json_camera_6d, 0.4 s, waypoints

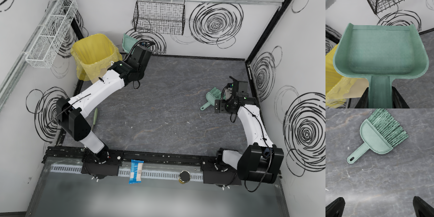R 325 -2 921, 2 7 100, 100 6 -3, 92. L -143 -235 844, -22 -52 82, 88 27 40, 26. Camera 945, 1 -48 -88
{"right": {"position": [0.325, -0.002, 0.921], "rotation": [0.060, -0.996, 0.064, 0.998, 0.059, -0.025], "gripper": 0.092}, "left": {"position": [-0.143, -0.235, 0.844], "rotation": [0.430, -0.811, -0.397, 0.875, 0.267, 0.404], "gripper": 0.026}}

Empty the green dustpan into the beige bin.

{"right": {"position": [0.325, -0.002, 0.921], "rotation": [0.061, -0.996, 0.064, 0.998, 0.060, -0.027], "gripper": 0.093}, "left": {"position": [-0.056, -0.173, 0.954], "rotation": [0.147, -0.877, -0.458, 0.987, 0.098, 0.129], "gripper": 0.000}}
